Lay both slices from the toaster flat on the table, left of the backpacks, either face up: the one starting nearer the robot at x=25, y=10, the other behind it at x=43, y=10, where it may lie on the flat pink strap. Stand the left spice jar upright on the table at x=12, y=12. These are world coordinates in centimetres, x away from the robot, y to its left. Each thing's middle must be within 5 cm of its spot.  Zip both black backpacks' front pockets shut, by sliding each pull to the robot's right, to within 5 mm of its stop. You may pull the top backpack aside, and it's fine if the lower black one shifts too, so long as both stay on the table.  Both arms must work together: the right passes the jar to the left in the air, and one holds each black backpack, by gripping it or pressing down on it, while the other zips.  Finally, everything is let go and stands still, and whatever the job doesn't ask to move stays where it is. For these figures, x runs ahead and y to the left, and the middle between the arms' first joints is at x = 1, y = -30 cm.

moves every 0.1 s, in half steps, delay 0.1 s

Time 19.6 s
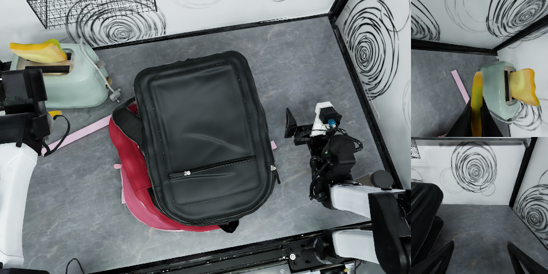C571 R567691339484520597599501516095 L391665317439570538493449586008

L496552409544512469493
L500552410543516471493
L501552411541518470493
L503552414541520472493
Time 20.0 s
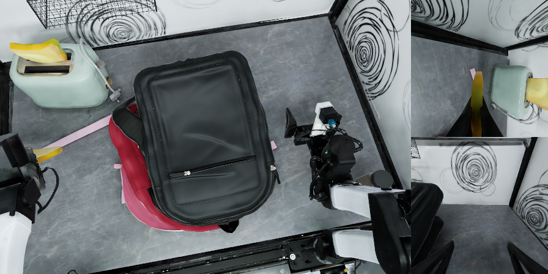C571 R567691339484520597599501516095 L388681294450574545482440578008

L506554415540522474493
L510556422536524477493
L513554429536526478493
L518548460531528485493
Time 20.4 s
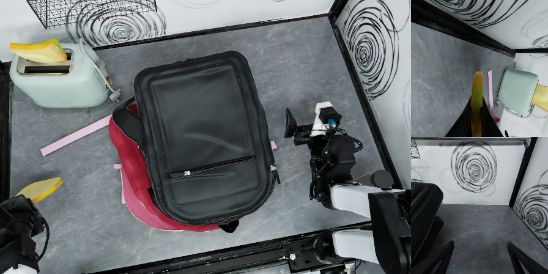C571 R567691339484520597599501516095 L385695273460574554470434569008

L520542485527530492493
L520530513522530499493
L513520525519526506493
L506502527516518509514
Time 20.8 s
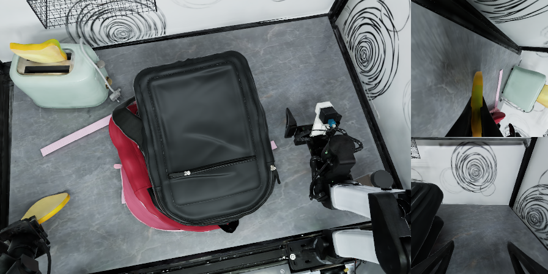C571 R567691339484520597599501516095 L386706266468573561468431565008

L505498518513514506500
L509496508509510504520
L508492508509510504510
L507490503511510505526
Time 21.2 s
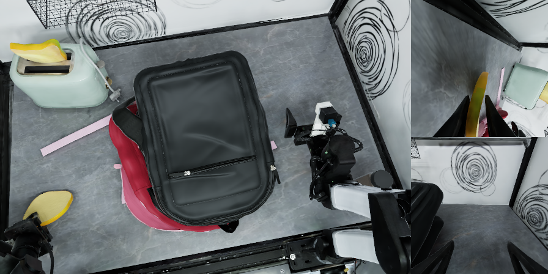C571 R567691339484520597599501516095 L387709267471572563470430565027

L506488501511508505521
L510490491510508507523
L517492486508510506513
L524496475507510503515
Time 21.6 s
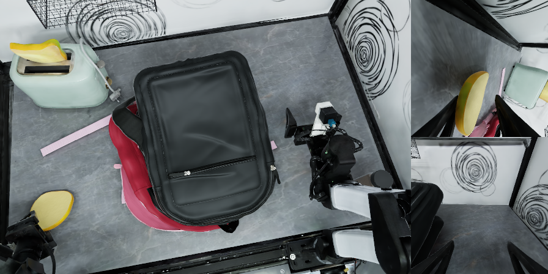C571 R567691339484520597599501516095 L387710265469570564471429564059

L529502469506510501509
L531480474507512499509
L532458481507514499505
L529418508506514501500
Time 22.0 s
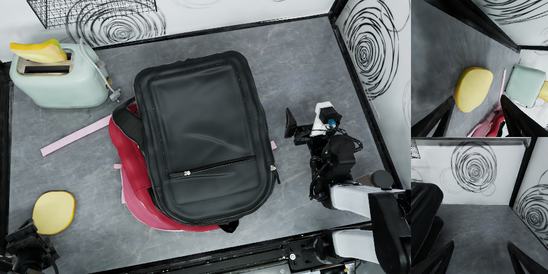C571 R567691339484520597599501516095 L388710258467570564470428563073

L522382529506514502500
R506498492497508501500 L520374570503512508500
R512496481497514503500 L523392593497506507500
R531490459493534506494 L522412614492500509494
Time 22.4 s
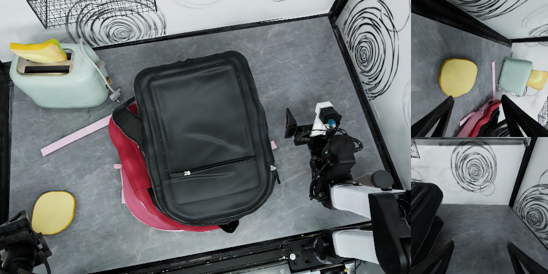C571 R568691339485521597599501515095 L392694265470567568481426565074

R549490438488552508494 L504418622493488512494
R564494423482566512492 L487408630496480520493
R580506417475578513495 L482398636500480524500
R591528411467584512493 L483390641504482526495
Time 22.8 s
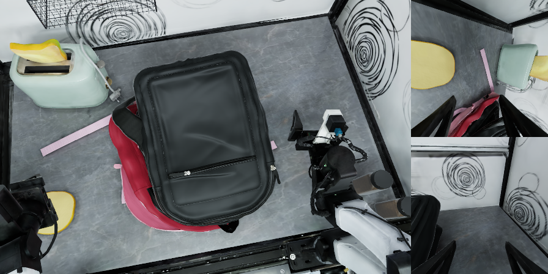C571 R570682331502518598600506497087 L398685286473574561489434574067

R595540406461588509495 L488390639504484526500
R598530405462588507494 L495390637502488525495
R598518401466588507500 L501400633499492523500
R597514396469588506500 L503408628495494522495
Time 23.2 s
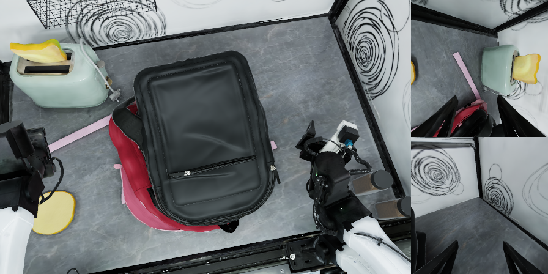C571 R578683320532532589592513462080 L398671311462571559495434575061

R595514391472586503500 L506416622491494520500
R592514388475584502500 L504428615490496518500
R589514386476582500500 L505442609489496515500
R584508386477580499500 L502468595489496510500
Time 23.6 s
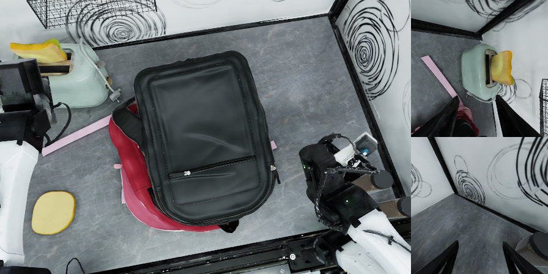C571 R588684308559547566570512430079 L400659336454567558501435576057

R580498386481578498500 L502486590491498507500
R575492393484570497500 L500500574492498503500
R570488399488564497500 L500504565493498501500
R553488418488548497500 L502502545
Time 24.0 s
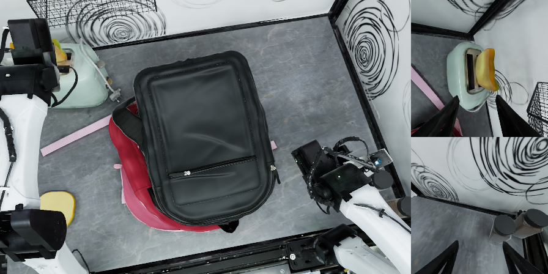C571 R598686296575555536540506409079 L399657354451567556503437578057

R536490437488536497500 L503498528
R523488458489520495500 L505498504
R515488471492512494500 L504492495
R511488481492506494500 L505492493
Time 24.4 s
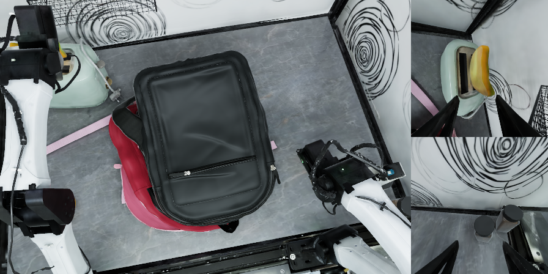C571 R602687289580557522523505403079 L399659359450568554503439579057

R510488482492504494500 L504488495
R509486484492502494500 L505488498
R509486484490502493500 L504488500
R507488488492502494500 L504488500
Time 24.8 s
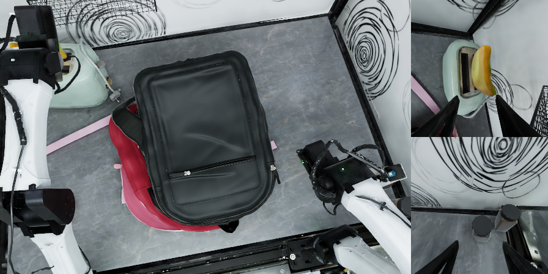C571 R602686288580557520522504403079 L399659359450568553503440580057

R507492490493500495500 L503494499
R505496493495500496500
R503496497 L500504500
R503496499
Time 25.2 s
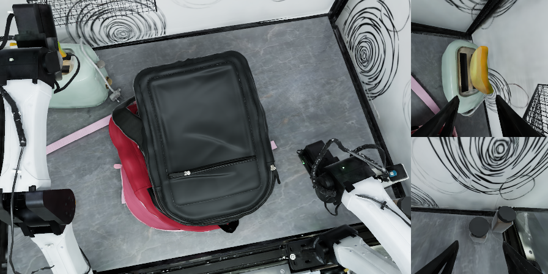C571 R603685287581556518521501402079 L400657359450568554503439579057

hold
hold
R501498503
R501498503
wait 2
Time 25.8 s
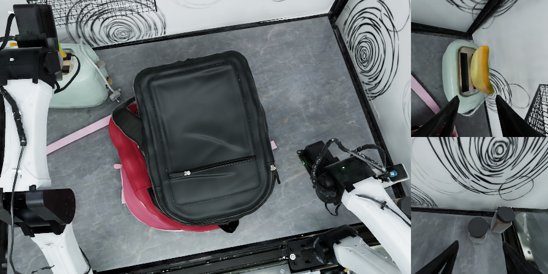C571 R603685286581556517521500402079 L400658359450568554503439579057

hold
hold
L494504504
L488508508
L471518518
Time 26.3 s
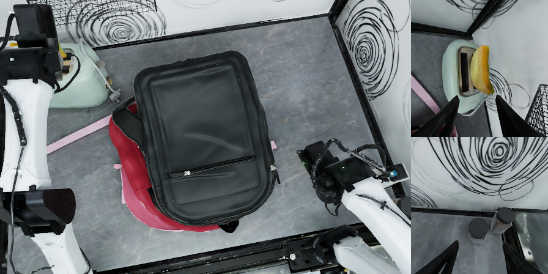C571 R603685286581555518521500402079 L400658359450568554503439579057

L458528527497502501500
L444534533
L439538530496502500500
L453540519493504501500
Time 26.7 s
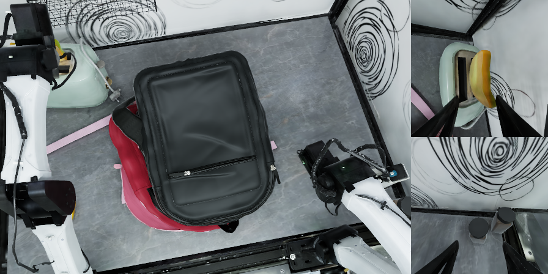C571 R603685287581555518521500402079 L394663363449569552502440580057

L468538512492504503500
R506510502500504496500 L481540503490504502500
R512518503501506492500 L484544502488504503500
R525542507502514479500 L485544500488504502500
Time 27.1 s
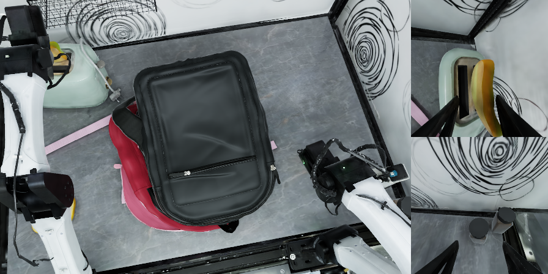C571 R604685287582555518521501402079 L389668364449570550502443582057

R536562507502522470500 L483540499490502502500
R541574511505524467500 L486530496493502501500
R539574517510522467500 L488520497493502501500
R531566518516514479500 L489512495
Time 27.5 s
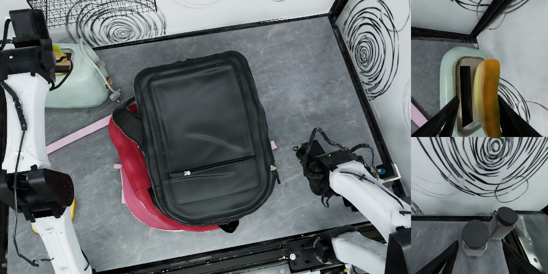C571 R609695287590543506509493401079 L388672365449571548503445584057

R525558517519508486500 L489508495
R518552514516502494500 L491510496497502501484
R515550511511500496500 L490510498497502501484
R511544509 L492512499497502501478
